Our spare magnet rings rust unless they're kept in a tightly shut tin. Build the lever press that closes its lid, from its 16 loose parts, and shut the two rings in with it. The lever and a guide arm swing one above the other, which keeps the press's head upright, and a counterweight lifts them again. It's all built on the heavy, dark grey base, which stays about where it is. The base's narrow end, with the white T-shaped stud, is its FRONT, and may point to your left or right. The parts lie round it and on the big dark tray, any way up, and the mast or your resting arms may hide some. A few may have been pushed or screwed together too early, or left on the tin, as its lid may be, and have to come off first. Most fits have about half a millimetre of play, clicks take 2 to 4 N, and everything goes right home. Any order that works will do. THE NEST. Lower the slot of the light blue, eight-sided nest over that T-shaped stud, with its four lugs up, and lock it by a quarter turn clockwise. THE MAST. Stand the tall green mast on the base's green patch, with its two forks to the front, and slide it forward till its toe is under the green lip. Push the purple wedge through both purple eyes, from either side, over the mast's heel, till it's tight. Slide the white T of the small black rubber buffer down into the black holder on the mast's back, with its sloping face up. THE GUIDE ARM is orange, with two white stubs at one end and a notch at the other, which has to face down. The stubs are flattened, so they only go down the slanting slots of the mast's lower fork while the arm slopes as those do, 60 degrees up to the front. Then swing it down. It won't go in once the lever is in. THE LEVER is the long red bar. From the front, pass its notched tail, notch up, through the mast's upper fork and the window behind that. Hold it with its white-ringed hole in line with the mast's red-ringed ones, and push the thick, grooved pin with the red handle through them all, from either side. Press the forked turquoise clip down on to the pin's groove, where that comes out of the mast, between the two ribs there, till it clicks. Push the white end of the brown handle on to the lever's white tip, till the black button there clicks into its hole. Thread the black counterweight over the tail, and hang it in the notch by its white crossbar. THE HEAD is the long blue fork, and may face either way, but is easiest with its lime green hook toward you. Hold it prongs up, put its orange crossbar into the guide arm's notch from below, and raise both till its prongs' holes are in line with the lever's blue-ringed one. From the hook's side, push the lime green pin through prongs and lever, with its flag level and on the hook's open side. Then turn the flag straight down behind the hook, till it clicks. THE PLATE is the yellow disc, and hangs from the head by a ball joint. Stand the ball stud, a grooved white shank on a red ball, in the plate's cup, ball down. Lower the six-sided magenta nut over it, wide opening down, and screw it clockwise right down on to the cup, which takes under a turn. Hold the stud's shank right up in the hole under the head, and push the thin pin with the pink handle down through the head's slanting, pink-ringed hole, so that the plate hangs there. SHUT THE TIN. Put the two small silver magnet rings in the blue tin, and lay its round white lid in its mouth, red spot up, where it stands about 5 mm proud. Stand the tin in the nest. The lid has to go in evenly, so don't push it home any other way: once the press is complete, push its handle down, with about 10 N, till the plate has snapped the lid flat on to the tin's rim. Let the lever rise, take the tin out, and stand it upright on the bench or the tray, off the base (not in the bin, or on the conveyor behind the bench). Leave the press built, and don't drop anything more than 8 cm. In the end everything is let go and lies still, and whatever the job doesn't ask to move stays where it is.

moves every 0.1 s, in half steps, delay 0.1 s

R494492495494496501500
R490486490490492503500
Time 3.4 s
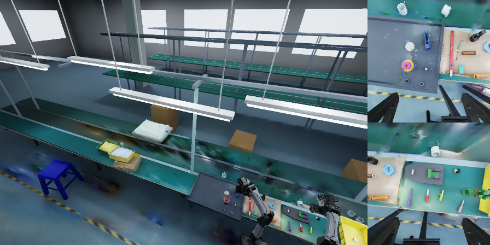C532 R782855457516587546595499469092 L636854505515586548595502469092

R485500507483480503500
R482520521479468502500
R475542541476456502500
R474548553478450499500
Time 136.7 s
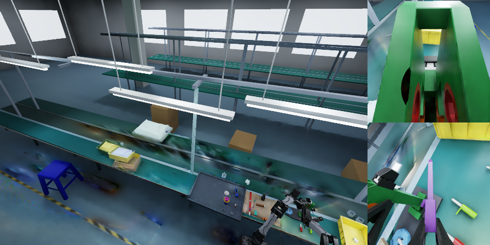C532 R792903463571561535509542410014 L799899486583543464460500408026

L499522502
L497520500
L499520502
L497522500
L499516502
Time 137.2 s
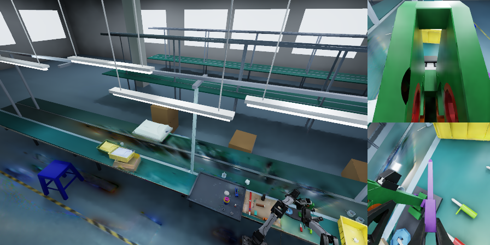C532 R792903463571561535509542410014 L799901486583543464460501408026

L499508502
hold
hold
hold
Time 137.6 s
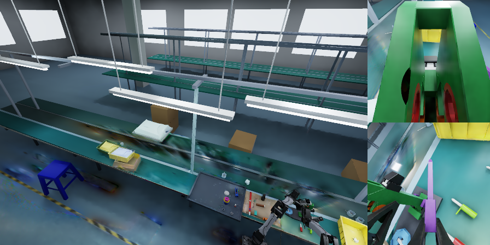C532 R792903463571561535509542410014 L799902486583543464460501408026

hold
L502500501500500503490
L502498501501498506490
L498496506
L494494511
L494494511
L492494507
L490494503
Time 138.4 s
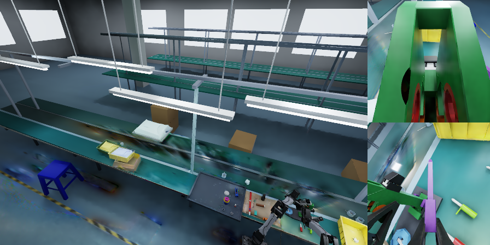C532 R792903463571561535509542410014 L799902486582544464459501409026

L488494506
L484496508
L481496509
L477496511
L477496511
L478496509
L478496509
L477496511499498504490
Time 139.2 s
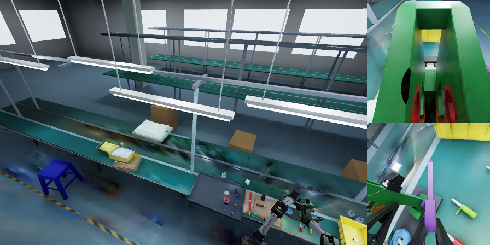C532 R792903463571561535509542410014 L799902486582543463459502409026

L480496510498498506490
L480496510498496506490
L480496510498496506490
L480496510498496506490
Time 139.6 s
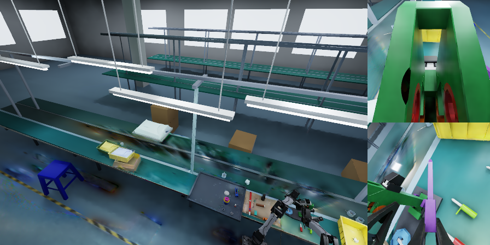C532 R792903463571561535509542410014 L799902486582543463458502409026

L481496509498496506490
L483496510498496506490
L484496508498496506490
L486496509496496505490
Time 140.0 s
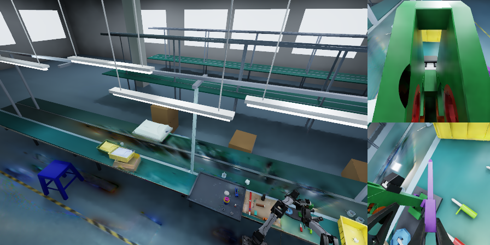C532 R792903463571561535509542410014 L798902486582543464458503409026

L487496508496498505490
L487496508
L496496502
L508496493
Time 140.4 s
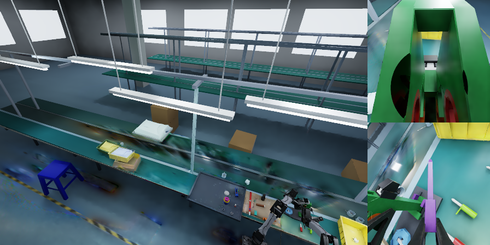C532 R792903463571561535509542410014 L795902488582545464459500409026

L509494494
L508494496
L508494496
L508494496
L508494496
L508494496
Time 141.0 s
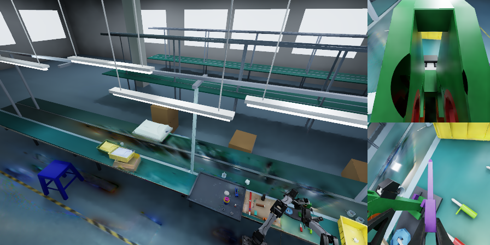C532 R792903463571561535509542410014 L796902488582545464460500409026

L505494496
L504496498
L504496498
L504496498
R499488502498492503490 L504496498
R496476505494482505490 L504496498
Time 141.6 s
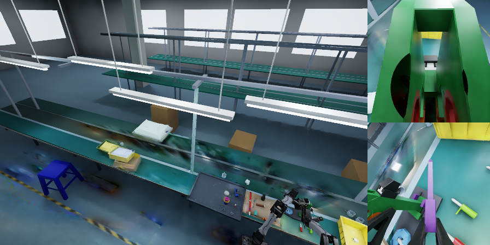C532 R792903463571561535509542410013 L796902488581546465460500408026

R497484500486470505490 L504496498
R500490497484460501490 L502496497
R497510490481452499490 L502496497
R491530486477446498490 L504496498
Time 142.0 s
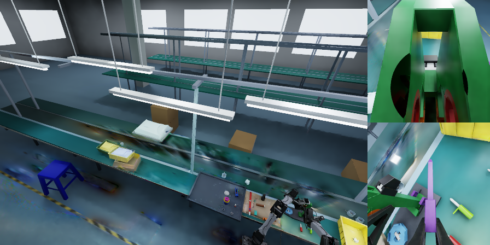C532 R793902462565565539517537409013 L796902488581546465460500408026

R481548481476442495490 L502496497
R480544487482440491490 L502496497
R478534493488438489490 L504496498
R481526499493438485490 L504496498
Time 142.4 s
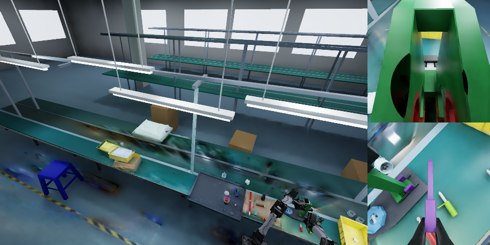C532 R791912455554573541538523410013 L796902488581546465460500408026

R480522503497438483490 L502496497
R478522503500438483490 L501496498
R478518506503436480490 L503498500
R479514512507436478490 L501498498
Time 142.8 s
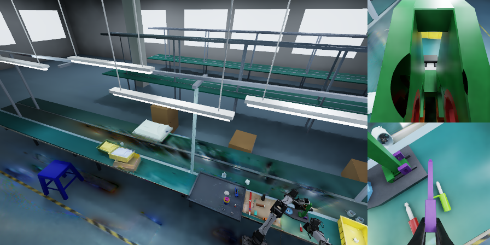C532 R788919450545576548560514421013 L796902488581546465460500408026

R482512514507436473490 L501496498
R484510518509438472490
R491496523512452474490 L501498498
R497490530515460476490
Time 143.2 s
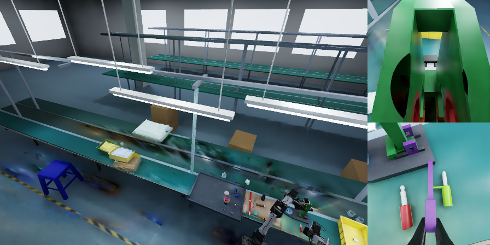C532 R786926447536576554578507438013 L796902488581546465460500408026

R502490531515464476490
R506496529513468480490
R505498526513472482490
R507492530515478483490
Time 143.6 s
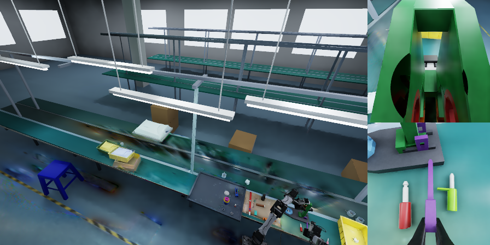C532 R786929448533574559586502449013 L796902488581546465460500408026

R510488530516482485490
R510486530515484486490
R511486528514488488490
R508488526513488490490
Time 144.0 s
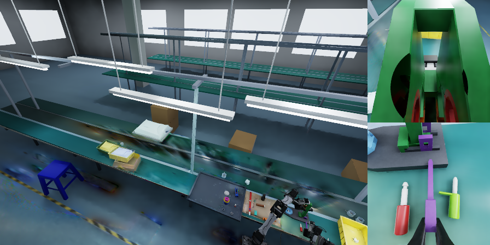C532 R787930450532572561589500454013 L796902488581546465460500408026

R508490523512490491490
R506486522513490492490
R506484519513492492490
R503484517512492494490
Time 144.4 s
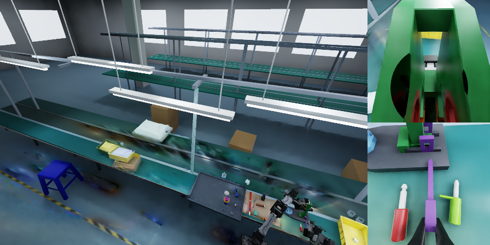C532 R788931451532572562589499455013 L796902488581546465460500408026

R501484516512492494490
R501484516512494494490
R502484514512494494490
R500486513509494494490
